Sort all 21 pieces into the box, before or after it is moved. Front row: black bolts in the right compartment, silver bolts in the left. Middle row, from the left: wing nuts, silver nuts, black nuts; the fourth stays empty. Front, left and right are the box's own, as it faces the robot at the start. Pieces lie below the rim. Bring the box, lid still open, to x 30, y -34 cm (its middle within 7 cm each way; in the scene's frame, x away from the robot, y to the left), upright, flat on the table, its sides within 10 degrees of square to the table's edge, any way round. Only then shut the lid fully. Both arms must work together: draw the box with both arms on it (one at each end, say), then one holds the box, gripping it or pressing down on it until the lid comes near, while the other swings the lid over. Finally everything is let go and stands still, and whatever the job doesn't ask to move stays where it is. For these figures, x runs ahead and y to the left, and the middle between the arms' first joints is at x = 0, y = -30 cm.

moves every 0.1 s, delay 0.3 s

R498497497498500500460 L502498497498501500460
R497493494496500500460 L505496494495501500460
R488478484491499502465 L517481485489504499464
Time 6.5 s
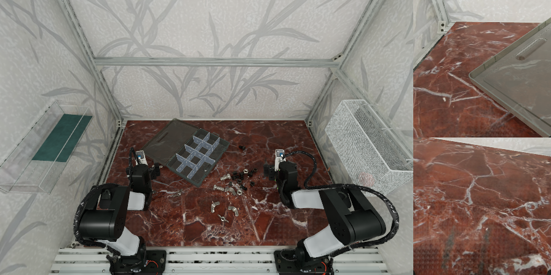C551 R583704382516542590598479492093 L425703381473535590596508526094

R479460477488497504486 L527464479485507497485
R467447464482496506492 L541452468479510496492
R463449452474495506500 L547456456470512496500
R462466438466495505500 L552481444459514497500
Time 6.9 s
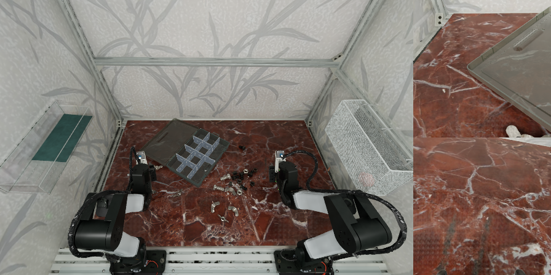C551 R581703379514548587598479495044 L427700378475541588597509523044

R466482430461495504500 L551501436451514498500
R468499428458496502500 L551510432450514499500
R468505429458496501500 L549508431453514499500
R471507437463496501500 L540510438459511500500
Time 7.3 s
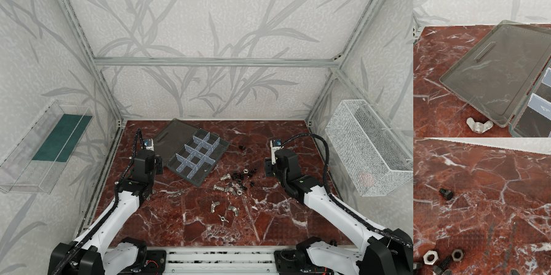C551 R566680370501559580599488507040 L444678372491554584600506507040

R475507444468497501500 L532508445465509500500
R487508459477499500500 L518511460475505501500
R493507473485500500500 L509511472484502501500
R498505484491501500500 L501508483490500501500
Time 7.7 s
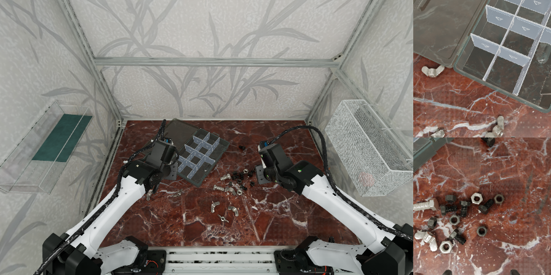C551 R553678354493583555598496519040 L463676358506582557599502486040

R499501490495501500500 L499503490495500501500
R499498494 L498501494497500501500
R499498496 L498500495
R499497496 L498500496
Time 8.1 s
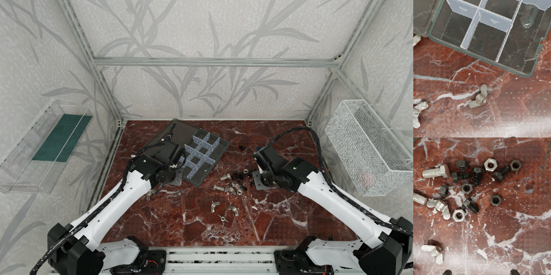C551 R550680346492590542598500520040 L467679350508590543598500482040

R499497497 L498499496
R499496498 L499499496
R499496499 L499499498
R499498499 L500498499
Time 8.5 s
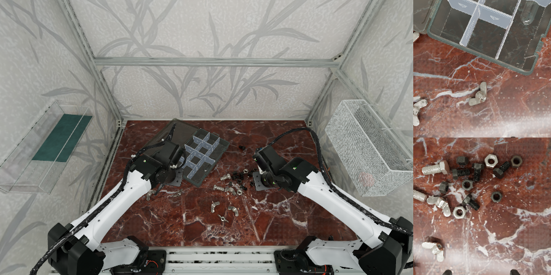C551 R550680345492591541598500519040 L467680350508590542598500482040

L500497501
L500497501
L500498501
hold
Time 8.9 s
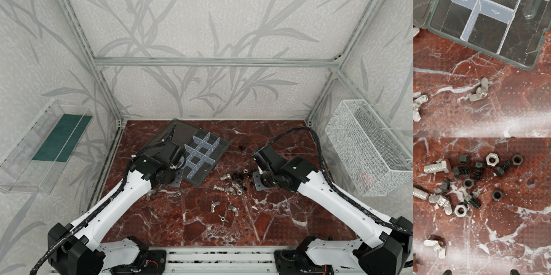C551 R550680345492591540598500519040 L466680349507591541598500482040

hold
R500501503500497499500 L504501500499497498500
R501503506500494497500 L509502499498494497500
R502507519499482492500 L529508495494484494500
R503510532498471488500 L546515491489476491500
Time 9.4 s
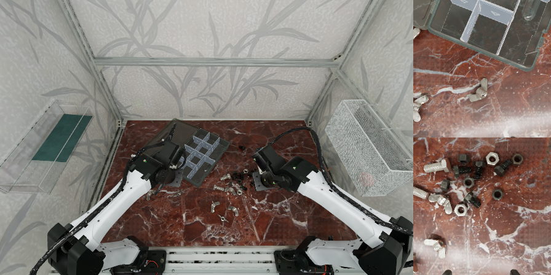C551 R550680345492591540598500519040 L467679349507591541598500483040

R507520545495458484500 L560526486485466490500
R508528550493448482500 L563534482482459491500
R511536548489440481500 L567537480481453492500
R513539545486435482500 L569539480480450493500
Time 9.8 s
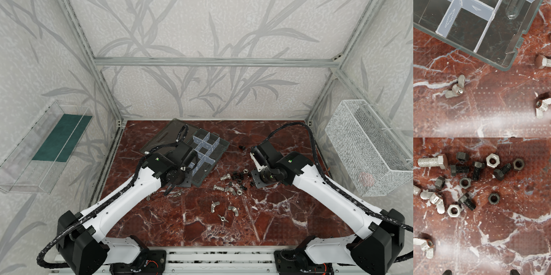C551 R551683350494593535594493534040 L478682347509593535600493493040

R514538543485433485500 L570538479480449494500
R514537540484434488500 L568538477480449496500
R514533534485439491500 L561536476481453499500
R513530527485445494500 L555534476481457501500
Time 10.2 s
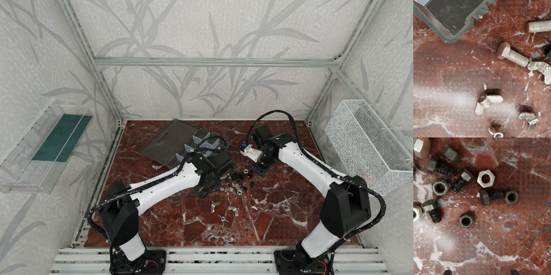C551 R555694368498598520564486576040 L503693342505598521594488532040

R511525513488460496500 L532529480485468503500
R509521501490472498500 L514525484488477505500
R507513491491483499500 L496517487491486506500
R505507490493490500500 L492511490493492505500
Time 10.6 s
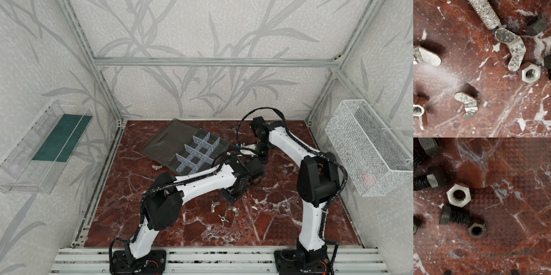C551 R558705384500600509515491598040 L528703338506600508573490568040

R505505491494495500500 L491508491495496505500
R506505490494497500500 L491508492495498505500
R506505490494498500500 L490508492496499505500
R506505490495498500500 L490508493496499505500
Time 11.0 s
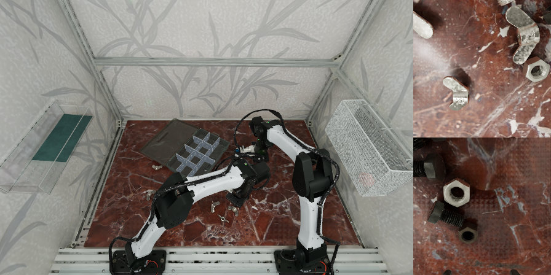C551 R558708385500600505498495600040 L531706336505600504562494578040

R505505492495499500500 L491508493496499505500
R503504493496499500500 L492508494497500504500
R502504494497500500500 L494506496498500503500
R501503496 L496504498
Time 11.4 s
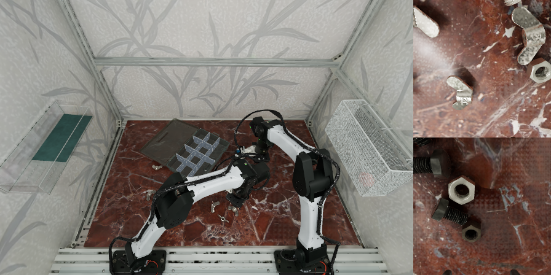C551 R559708384500600503496497600040 L531707335504600502561496579040

R500502498 L498502499
R501502498 L498502499
R501501498
R501501498
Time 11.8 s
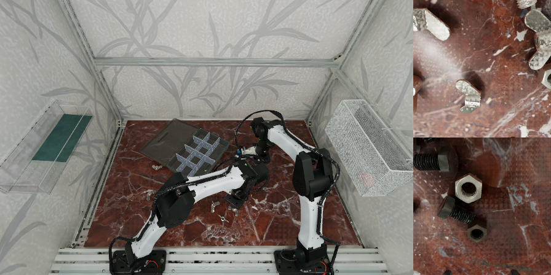C551 R560709383500600501496499600040 L529708334501600500561499579040

hold
L502499501
L502499501
R500498501 L502499501
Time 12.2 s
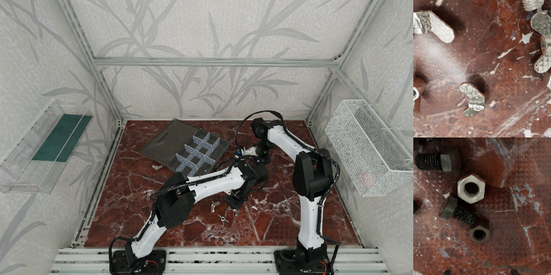C551 R560709383500600500496500600040 L529709334500600500561500579040

R500498502 L502499501
R500499501 L502499501
R500499501 L502499501
R499506501 L502506501500501499500
R499512501502502500500 L503513500501502499500
R499521500502503500500 L503523498500503499500
R499525500502504500500 L502529497500504499500
R498522504503503501500 L503527498500504499500
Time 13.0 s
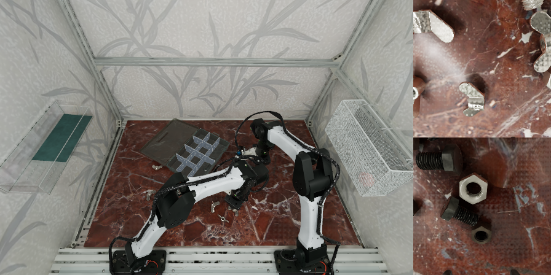C551 R560711382500600499496501600040 L529709334500600500561500579040

R498519506503502501500 L504523500501503499500
R497516507503501501500 L505518502501502498500
R498516506 L504515502
R498516504 L502514502
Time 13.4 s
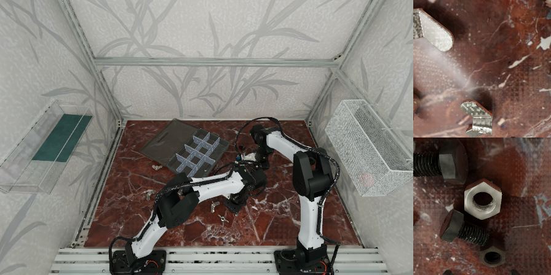C551 R560718380500600499498501600040 L528717332499600499562501578040

R499517503 L501513501
R499514501 L500510501
R499512500 L500507501
R499508501 L500505501
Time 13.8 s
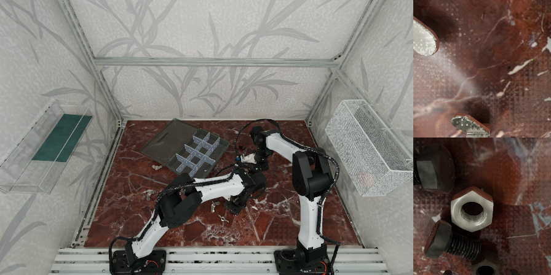C551 R560721381500600501498499600040 L529721332500600500562500578040

R499507501 L500504500
R499506500 L499503500500502501487
R499506500 L499501500500501501487
R500506500 L499498500500501501466
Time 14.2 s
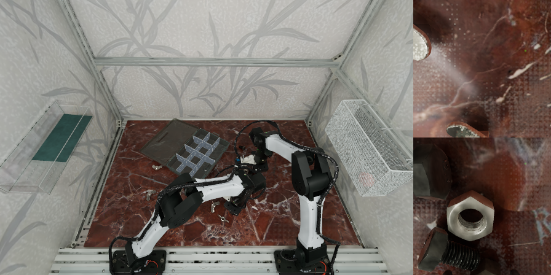C551 R560722381500600502498498600040 L529722333501600500563499578040

R500504500 L499496500500501500472
R500501500499500500488 L492480504501503499483
R500501500499500500488 L485465508502506497482
R500500501500500500474 L467445529506514491482
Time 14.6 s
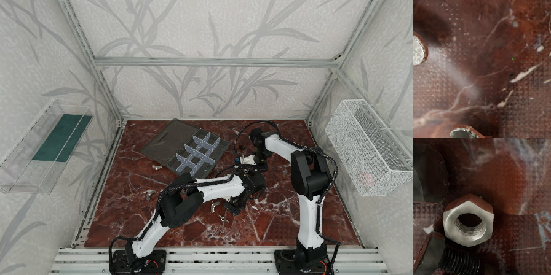C551 R560724382500600501499499600040 L529723332501600500564500577018

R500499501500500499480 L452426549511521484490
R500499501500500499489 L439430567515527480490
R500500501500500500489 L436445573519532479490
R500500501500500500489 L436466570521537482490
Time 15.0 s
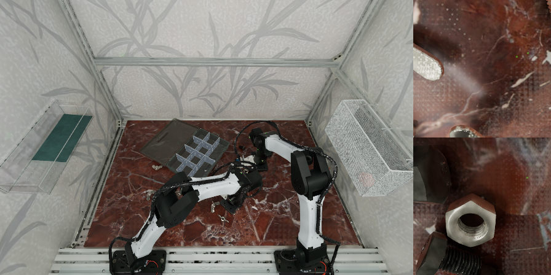C551 R560724381500600500499500600020 L523718335502600500570498571019

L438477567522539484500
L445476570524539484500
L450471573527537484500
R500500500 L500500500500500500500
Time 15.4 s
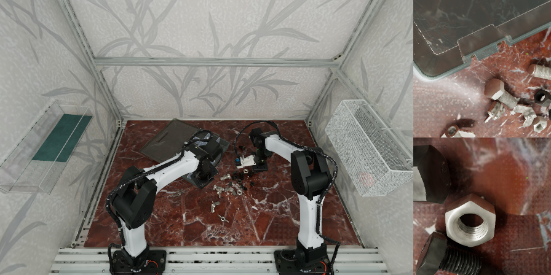C551 R560724381500600500499499600020 L498704357520597509581478554000

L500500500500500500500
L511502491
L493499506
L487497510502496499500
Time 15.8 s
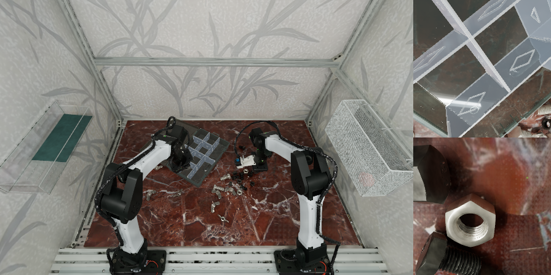C551 R560724381500600500499500600020 L482703371530594514587466536000

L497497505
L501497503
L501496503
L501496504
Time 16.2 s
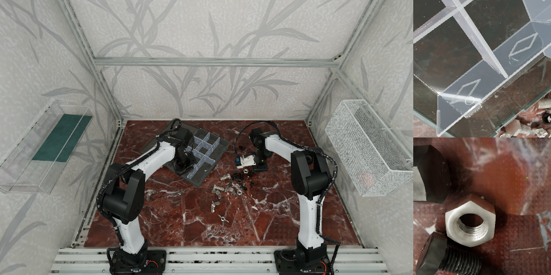C551 R560724381500600500499500600020 L482704370530595513586467538000

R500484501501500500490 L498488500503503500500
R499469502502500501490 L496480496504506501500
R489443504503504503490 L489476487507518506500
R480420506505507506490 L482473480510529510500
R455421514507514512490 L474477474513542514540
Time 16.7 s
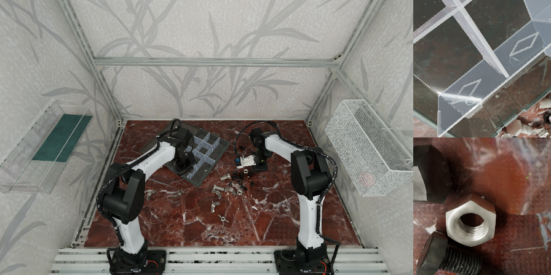C551 R560723381500600500499500600020 L482704370530595512587468537000

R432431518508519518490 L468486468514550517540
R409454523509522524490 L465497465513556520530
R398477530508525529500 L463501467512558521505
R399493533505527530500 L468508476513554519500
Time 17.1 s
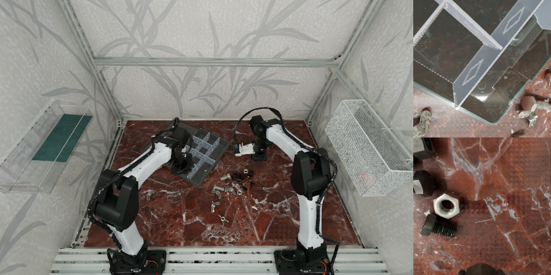C551 R554705389494600508508493599015 L478698365527595513596472508026

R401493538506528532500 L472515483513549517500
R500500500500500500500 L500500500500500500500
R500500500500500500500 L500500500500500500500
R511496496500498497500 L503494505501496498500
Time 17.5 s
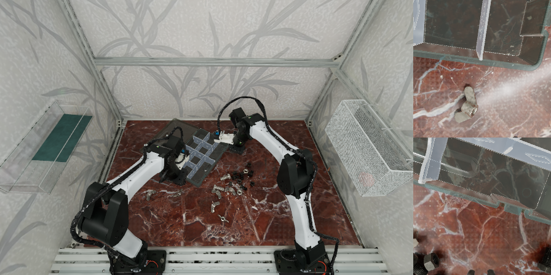C551 R525701396475595517531491595008 L469701354517598511589490455043

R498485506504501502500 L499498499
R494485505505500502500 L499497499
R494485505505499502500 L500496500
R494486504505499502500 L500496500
